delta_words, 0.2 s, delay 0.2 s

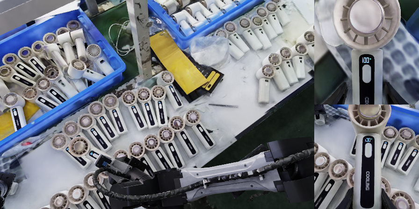R -133 638 45, -68 63 38, 48 -1 88, 39. L -537 740 -17, -47 88 6, 16 1 99, 60. Camera 761, -1 93 36, 100 1 0

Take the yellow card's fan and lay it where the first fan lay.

R right 0 tipaway 0 close 15 L right 41 up 78 away 2 cw 2 open 1
